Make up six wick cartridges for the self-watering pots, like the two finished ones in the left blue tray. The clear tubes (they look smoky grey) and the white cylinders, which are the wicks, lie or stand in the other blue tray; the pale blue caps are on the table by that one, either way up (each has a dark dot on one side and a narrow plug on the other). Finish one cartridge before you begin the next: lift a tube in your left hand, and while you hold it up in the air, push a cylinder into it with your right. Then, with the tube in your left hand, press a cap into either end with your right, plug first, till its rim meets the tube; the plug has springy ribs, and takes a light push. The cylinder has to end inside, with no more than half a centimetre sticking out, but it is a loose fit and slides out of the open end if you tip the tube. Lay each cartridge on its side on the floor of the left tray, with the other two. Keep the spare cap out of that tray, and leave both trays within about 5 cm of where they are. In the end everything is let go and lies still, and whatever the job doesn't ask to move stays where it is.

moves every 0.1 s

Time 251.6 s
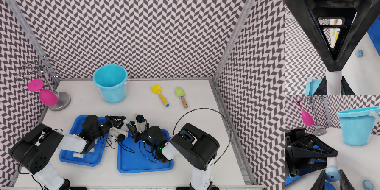C550 R479691362423511563564514576024 L475693368578521559492597476022

L504499495500503499500
L504499495500503499500
L504499496500503500500
L504499496499503500500
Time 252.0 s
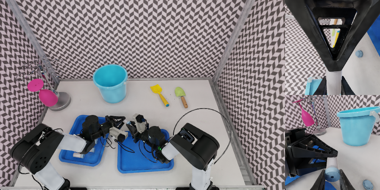C550 R479691362423511563564514576024 L475693368578521559492597477022

L504499495499503500500
L504499496499503500500
L504499496499503500500
L504499496499503500500
L504499496499503500500
L504499496499503500500
R499499500500500500523 L504499496499503500500
R499499500500500500523 L504499496
R500499501500500500514 L499500501
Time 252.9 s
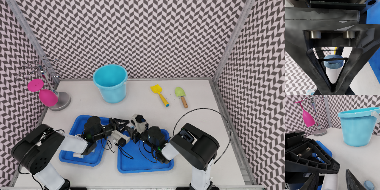C550 R478691362422510562563514576046 L481692361585520548491597477022

R501500502 L483501519501489502500
R501500502 L483501519501489502500
R501500502 L484501518501489502500
R502500502 L485501518501489502500
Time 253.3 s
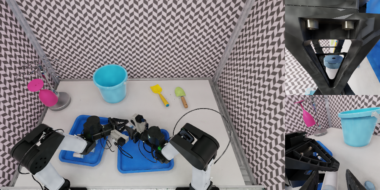C550 R478691362422510562563514577046 L479693363584521550491596475022

R502501502 L490499514502491501500
R502501501 L495498509502494501500
R501502500 L497497506502496500500
L499497504
